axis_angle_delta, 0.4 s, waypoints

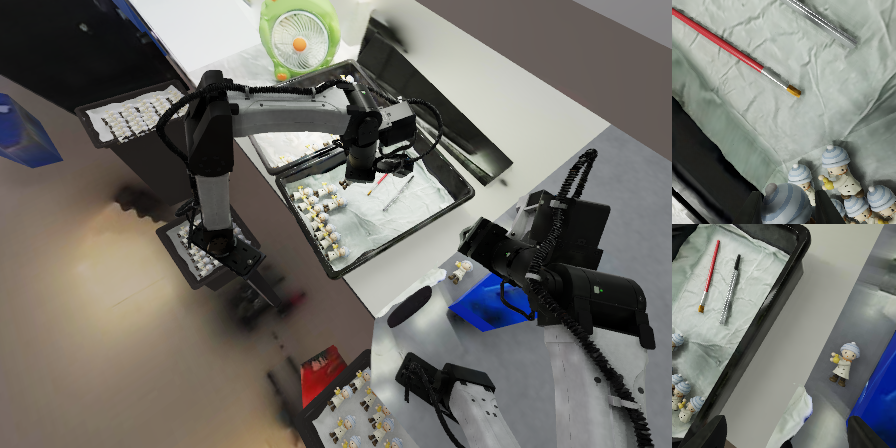R 237 -207 226, 51 30 -81, 10 -95 -29, 70. L 318 90 130, 24 6 -97, -88 -40 -25, 30. Camera -84 -90 721, 38 24 -90, 54 -84 0

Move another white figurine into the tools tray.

right position: 0.0 0.0 0.0; rotation: -0.30 -0.08 0.95 0.1; gripper: 7.0
left position: 8.2 11.4 2.5; rotation: 0.19 0.28 0.94 8.7; gripper: 1.5
